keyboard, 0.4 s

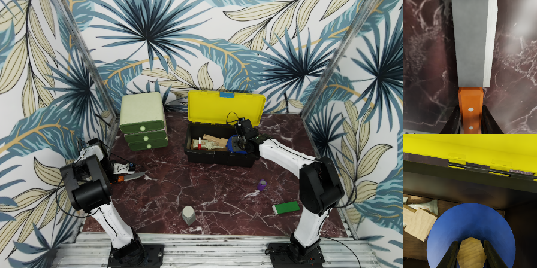R 193 783 555, -3 79 61, 100 -3 8, 30. L -403 883 409, 1 100 -1, 26 -1 -97, 21. Camera 904, 1 79 61, 100 -1 0

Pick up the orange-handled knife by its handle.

R> f2 w1 k3 j1 x30 L> r5 x21
